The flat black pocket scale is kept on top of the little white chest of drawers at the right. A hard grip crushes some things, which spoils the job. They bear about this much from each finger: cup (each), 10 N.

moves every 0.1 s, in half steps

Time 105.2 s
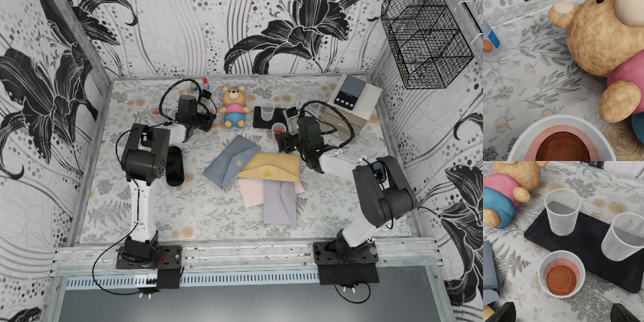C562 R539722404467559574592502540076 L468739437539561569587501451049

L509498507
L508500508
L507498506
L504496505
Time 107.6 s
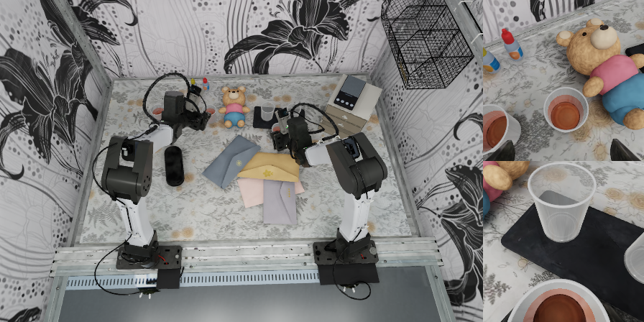C562 R535738415467559574592502540056 L462721427539559571588500452075

R498502501500500500491 L494492485
R498500501500500500495 L494492485
L496492484
L497490486
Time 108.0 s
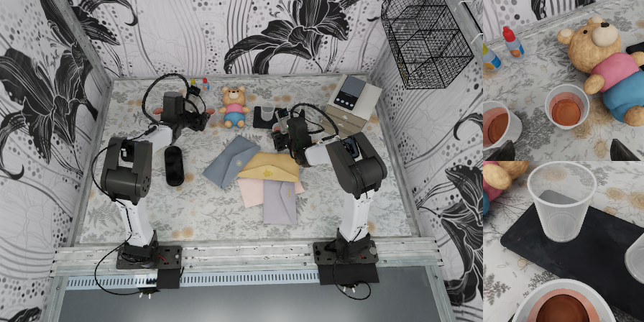C562 R534739415467559574592502540050 L461721426538559571588500452075

L501490491
L500496494
L500504496
L500508496
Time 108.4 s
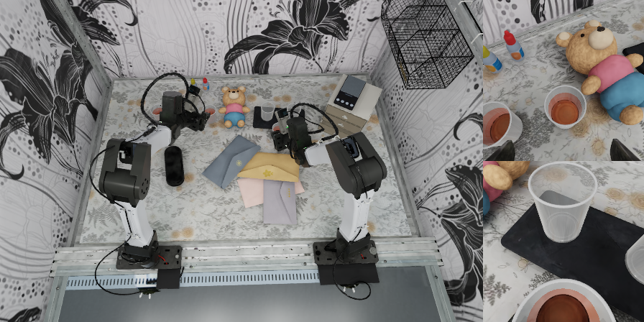C562 R534739415467559574592502540050 L461719426539559571587501451075

L499506498
R502480499
R502460499
R504418498
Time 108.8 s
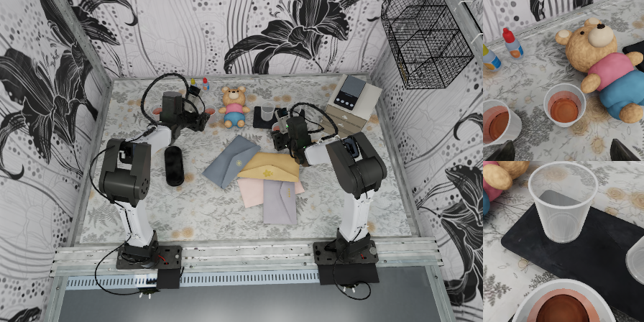C562 R534738415467560573592502540050 L461720425539560570587500451075

R508374499502502499500
R520326507504506500500
R534310510503510501500
R565330510497516499500
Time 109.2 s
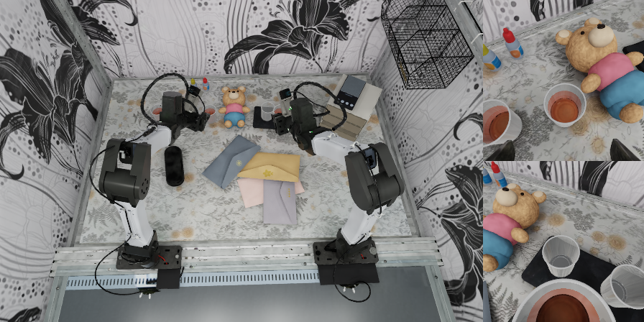C562 R534711419467554577592501539050 L461720425539560570587500451075

R596360508490522496500
R630400511482530494500
R645422516482532494500
R660444521483536496500
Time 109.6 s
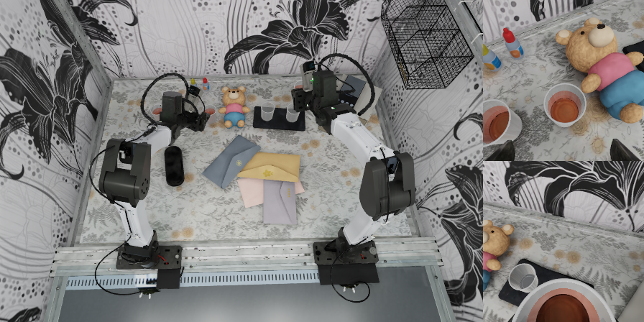C562 R552691426479555581597501524050 L461720425539560570587500451075

R666460525487538499500
R656488527488536498500
R641518528489534500500
R604542522487526499500
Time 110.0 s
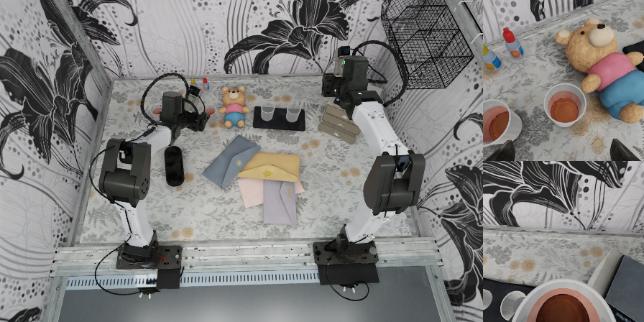C562 R576686433495556583600502505050 L461720425539560570587500451075

R580544515489520500500
R544522506494512500500
R523500499498506501500
R514490497
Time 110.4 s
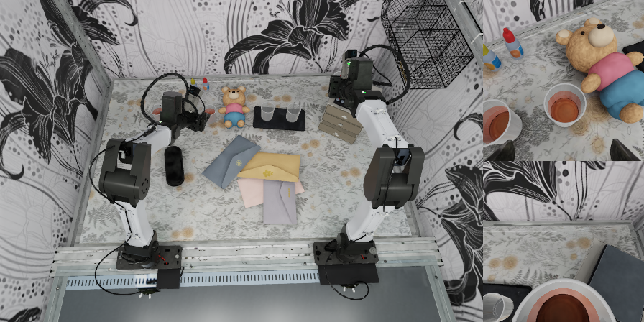C562 R582691434500560580600501499050 L461720425539560570587500451075

R512490497
R512492497
R512492497
R509494496
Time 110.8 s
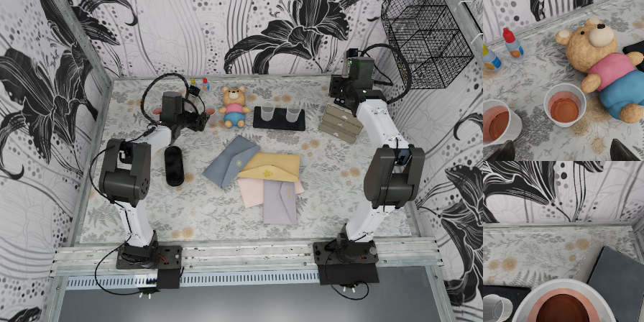C562 R583690435501559581600501498050 L461720425539560570587500451075

R507498495
R502500495
R501498497
R501496497
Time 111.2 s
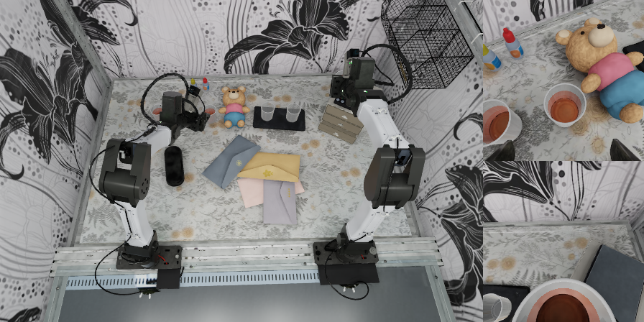C562 R583691434501560580600502498050 L461720425539560570587500451075

R501496497
R499496498
R499494498
R499494498
R499496498
R499496498
R499494498
R500496500
R499496498
R500496500
R500496500
hold
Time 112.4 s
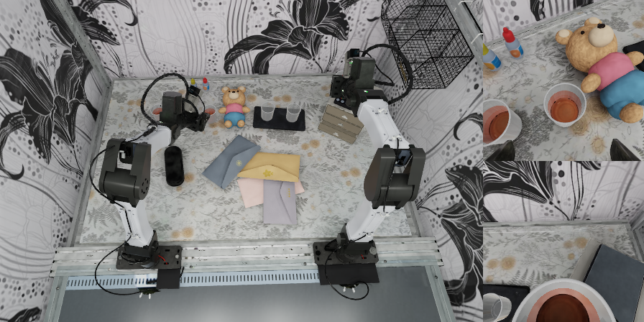C562 R583690434501560580600502498050 L461720425539560570587500451075

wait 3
R520502511502504499500
R538504523502506499500
R570506545502512499500
R591510564502514499500
R581540564497512499500
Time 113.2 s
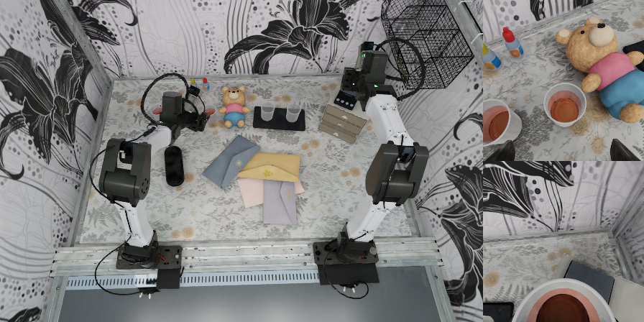C562 R595686440508556582599502489050 L461720425539560570587500451075

R560570551492508501500
R526580531491502499500
R505570524494498500500
R498546520
